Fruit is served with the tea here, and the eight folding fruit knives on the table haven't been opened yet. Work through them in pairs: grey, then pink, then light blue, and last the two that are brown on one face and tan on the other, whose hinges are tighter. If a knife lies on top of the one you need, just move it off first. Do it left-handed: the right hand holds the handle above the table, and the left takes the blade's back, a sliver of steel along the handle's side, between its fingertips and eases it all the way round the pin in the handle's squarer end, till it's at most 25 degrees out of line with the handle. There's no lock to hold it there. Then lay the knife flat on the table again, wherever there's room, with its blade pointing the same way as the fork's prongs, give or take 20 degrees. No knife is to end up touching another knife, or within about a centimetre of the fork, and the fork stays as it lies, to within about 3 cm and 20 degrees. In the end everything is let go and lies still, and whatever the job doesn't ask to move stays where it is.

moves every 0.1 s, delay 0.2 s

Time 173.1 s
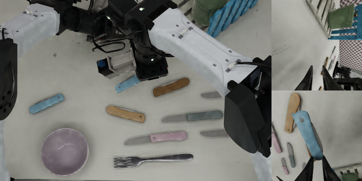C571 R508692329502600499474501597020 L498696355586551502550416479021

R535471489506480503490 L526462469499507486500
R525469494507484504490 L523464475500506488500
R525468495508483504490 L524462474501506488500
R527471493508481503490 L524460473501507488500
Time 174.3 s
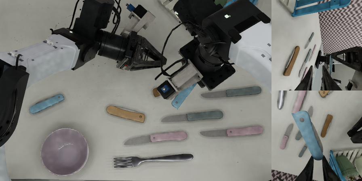C571 R535677320497600508438492578020 L517684328594526478523404485021

R512489492503488499490 L520467477499508491500
R511488493504490500490 L520469476499509492500
R511487494504491500490 L517472480500507492500
R507489495503493500490 L513475485500506493500
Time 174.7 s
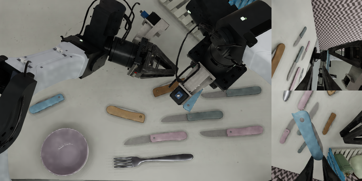C571 R538676319496600509430491571020 L523680321593519469516402487021

R504490496503495500490 L511478488500505494500
R503492496502496500490 L510481489500505495500
R503492496502497500490 L509483490500504496500
R503492496502497500490 L510485491500504496500
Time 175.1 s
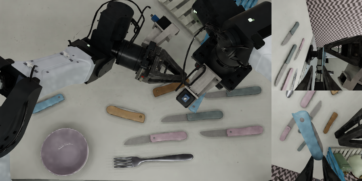C571 R539675319496599510428490569020 L526677318592515465512401489021

R503492496502498500490 L510487492500504497500
R503492496502498500490 L510488492501504497500
R503492496502498500490 L508490495501503497500
R503492496502498500490 L507490498501502497500
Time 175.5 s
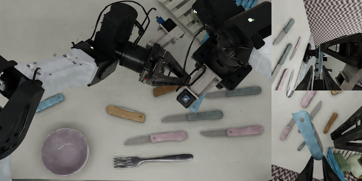C571 R539675319496599510428491569020 L528675315591513461510401490021

R503492497503498500490 L505490500502501497500
R502492497502498500490 L505490500502501498500
R502495498 L504491500
R502497498 L504491500
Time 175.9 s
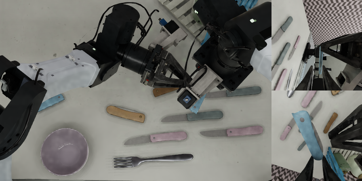C571 R539674318496599511428489568020 L528675314591512460509401490021

R501498499 L505491500
R501498500 L505491500
R501498500 L505491500
R501498500 L505491500
R501498500 L504491500
R501498500 L504492500
R501498500 L503494500
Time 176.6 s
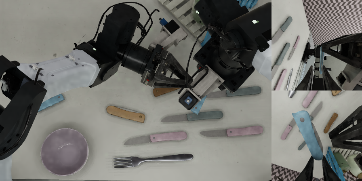C571 R539674318496599510427490568020 L529674314591512460509401490021

R501498500 L502495500
R501498500 L502495500
R501498500 L502495501
L502495501
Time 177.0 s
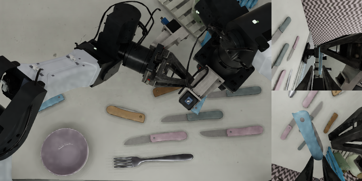C571 R539673318496599511427490567020 L529674314591512460508401490021

L501496501
L501497500
L501497500
L501497500
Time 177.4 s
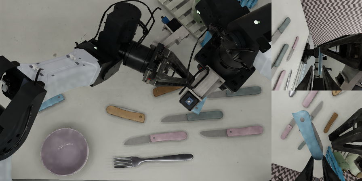C571 R539673318496599511427490567020 L529674314591512459508401489021

L501498500
L500498500
L501497500
L501497500
L501498500
L501497500
L501497500
L503497496
L504496493500502499500
L505496491
L505496491501502499500
L505496492
L504496494501501500500
L503496495
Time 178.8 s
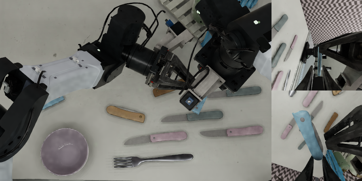C571 R539673318496599511427490567020 L531673311590512457508401489021

L502496496501501499500
L501495498
L501495499
L501495499
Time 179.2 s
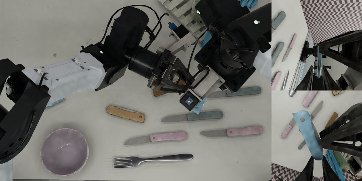C571 R539673318496599511427490567020 L532673310589512456508401490021

L501495499
L500495500
L500495500
L500495500
L500495500
L500495500
L500495500
L500495500
L500495500
L500495500
L500496500
L500496500
L500496500
L500497500
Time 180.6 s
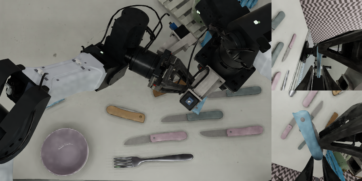C571 R539673318496599511427490567020 L532673310589511456507401489021

L500497500
L500497500
L500497500
L500497500
L500497500
L500497500
L500497500
L500497500500500500479
L500497500500500500479
L500497500501500500493
hold
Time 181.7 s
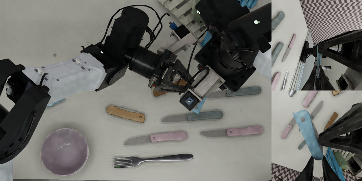C571 R540673318496599511427490567020 L532672310589511456506401488001

hold
hold
hold
hold
hold
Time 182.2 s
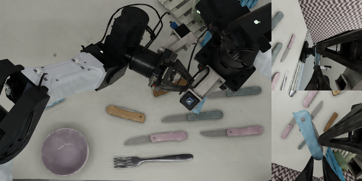C571 R539673318496599511427489567020 L532672310589511455506401488001

hold
R501501501501502500490 L500501502500497500500
R503501501501504500490 L500501503500496500500
R506501502500508501490 L499501505500492499500
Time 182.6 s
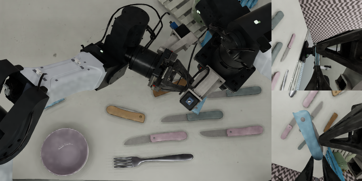C571 R539673318496599511427489567020 L532672310589511456507401488001

R510502502500513502490 L498501507500489499500
R514503502499520502490 L497502510500483499500
R517503502499525503490 L497502513500480498500
R518504502499528503490 L497502515500477497500
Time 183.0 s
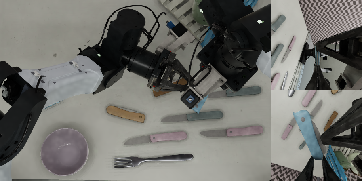C571 R541673318495599511432488573020 L531672311592511463507401488001

R519504501499530503490 L498502516500476496500
R519504500499530503490 L498502515499476496500
R518503499499530503490 L498502514499476496500
R516502498499530503490 L497501514499476496500
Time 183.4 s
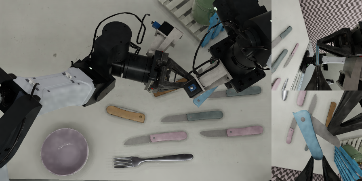C571 R547674319495599511454488588020 L530672315598510484508401488001

R514503498499531503490 L497502514499475496500
R513503498499531503490 L496502514499475496500
R512503497499531503490 L496503514499474496500
R510503497499531503490 L496503514499474496500
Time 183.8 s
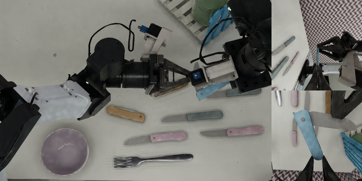C571 R552674318496599511480488597020 L530672318600507506508401489001

R508504496499531503490 L496503513499474496500
R506504496499531503490 L496504513498474497500
R505504497499531503490 L495504512498474497500
R503504497500531504490 L495504512498474496500
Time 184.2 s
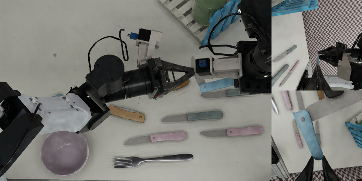C571 R556675316498599511512490599020 L530672321595504532508401490001

R501504497500531505490 L495504511499474496500
R499504497500531505490 L495505511499474496500
R497503499500530505490 L494505512499473495500
R495504499500530505490 L495506511498473495500
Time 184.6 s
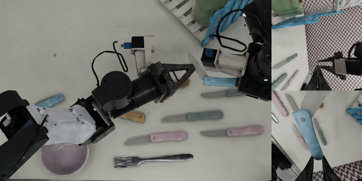C571 R558675314498599511540491591020 L530671324584502553509401490001

R494505499500530504490 L496508511498474494500
R494504500501527503490 L497507510499477494500
R494503502501524503490 L498506510499480494500
R495502503502516502490 L497506507499487495500
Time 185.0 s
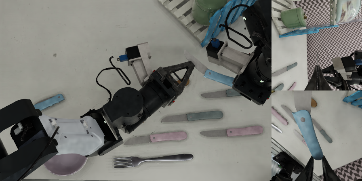C571 R557676313498600509561494579020 L530672325571501570509401492001

R495502504502509501490 L497506505499492496500
R496502504502505501490 L498506504499495496500
R497502504502503501490 L499506503499497496500
R497502504502502500490 L499506503499498497500
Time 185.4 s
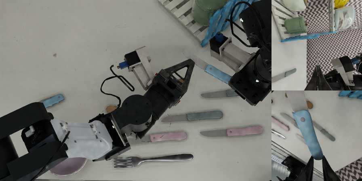C571 R557676313498600509570495571020 L529672326565500576509401492001

R498502504 L499506502499498497500
R498502504 L499506502499498497500
R498502504 L500506502499498497500
R498502504 L499506502499498497500
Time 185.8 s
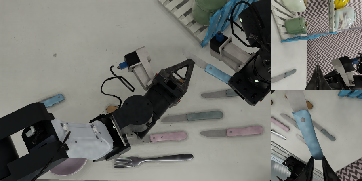C571 R557676313498600509570495571020 L529672327564499577509401492001

R498502504 L500506502499499497500
R498502504 L500506502499499497500
R499502504 L500506502499499496500
R499502503 L500506502498499496500
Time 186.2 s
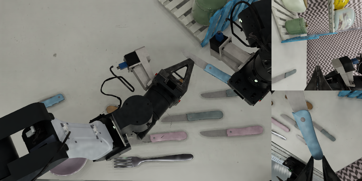C571 R556676313497599510571495570020 L529672327563500577509401492001

R500501503 L500506501498499496500
R500500502 L501505501498499496500
R500500502 L501505501498500496500
R500500502 L501505501498500496500
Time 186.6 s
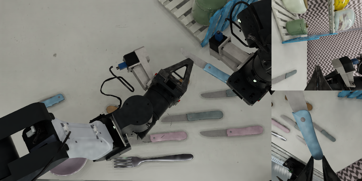C571 R556676313498599510571495570020 L529672327563500578509401492001

R501500502 L501505501498500496500
R501500502 L501505501498500496500
R501500502 L501505501498500496500
R501500502 L501505501499500496500
L501504500499500497500
L500503500
R499499501 L499502500
R498499501 L499502500
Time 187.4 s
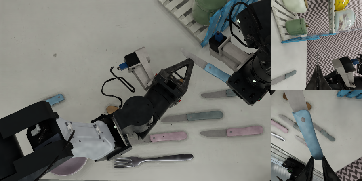C571 R556677313499599511571493570020 L529673327563499578508401492001

R499499501 L499502500
L499502500
R499499501 L499502500
R499499501 L499502500
L499502500
L499502500
L499502500
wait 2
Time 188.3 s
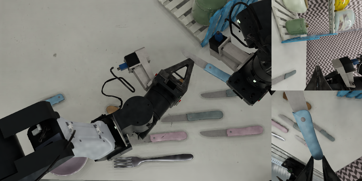C571 R557677313499599511571493570020 L529673327563498578507401492001

L499501500499500499520
L499501500499500499520
L499502500500500501514
R501500496 L499504500501500504500
R501501494 L499505500502499505500
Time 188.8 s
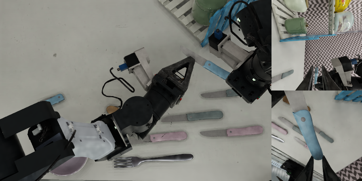C571 R556676315498599514571492570020 L529672327563497578501400495020

R501500494 L499506500502499506500
R501500494 L499506500502500506500
R501501494 L500506500502500506500
R501501494 L496507495502500506500
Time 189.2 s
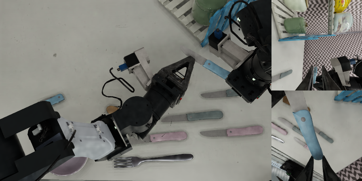C571 R556676315498599514571492570020 L529671327563496578501400495020

R501501494 L492507490502499506500
R507505499497495499490 L486508483502499507500
R512509504497490497490 L482505478502500506500
R520516512496484496490 L481499484504498510517
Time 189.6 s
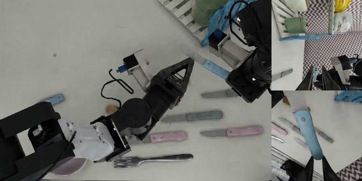C571 R556676315498599513571492570020 L528674325564498577502400496020

R526523519495480495490 L482491492507497513517
R519521515495483496490 L488489498507497512509
R519521517496481496490 L486498499507497519500
R521520519497480497490 L484507499506496525500
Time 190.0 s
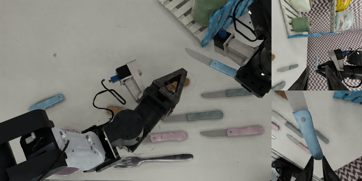C571 R563681320500599510561492578020 L524673321564499577505400494036

R520520519496481497490 L484509499506496526500
R524523521496481497490 L482509499506497528500
R522523523497479497490 L481511499506497530500
R521522521497481498490 L481513498506498529500
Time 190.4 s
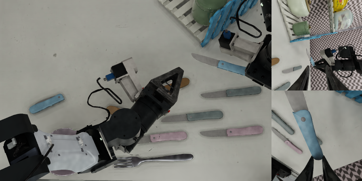C571 R570687325501600507548493587020 L522673321562504579519402491036

R522526521497481498490 L479513499506498530500
R522529520496479498490 L476516499505498531500
R518528517496481498490 L477515499505498530500
R515528514496482499490 L473514499505499532500
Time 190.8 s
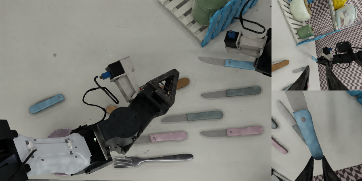C571 R577694333502600506532493594020 L518674320559513579537408487036

R513527511497483499490 L470516499505499535500
R509528507497488499490 L465518498504500538500
R505531503497492500490 L462519499504501540500
R502528498497495500490 L459522499502501541500
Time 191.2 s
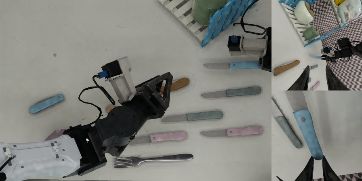C571 R581702337503600506518494598020 L514674319557522580555418484036

R501527494496497500490 L457524498501502542500
R501521492496499500490 L458525497500503541500
R501517493495499500490 L460522497500504538500
R501514491495500500490 L464518498500504533500
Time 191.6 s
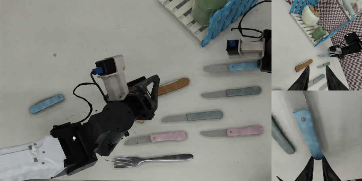C571 R581707339503600507514492599020 L505677318550536579575436482036

R501513490494500500490 L470514498500505528500
R501512490494500500490 L474510498500505524500
R501512489494500500490 L478507498500505521500
R501512488494500500490 L481504498500505518500
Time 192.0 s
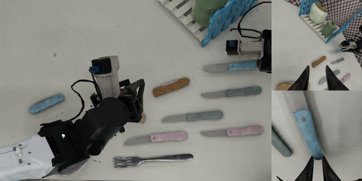C571 R581707340503600508514491599020 L497682318542548577587455480036

R501512488494500500490 L482502498501505517500
R501512488493500500490 L483500499501505516500
R501511488493500500490 L485498499501504514500
R501511488493500500490 L488498500501504511500
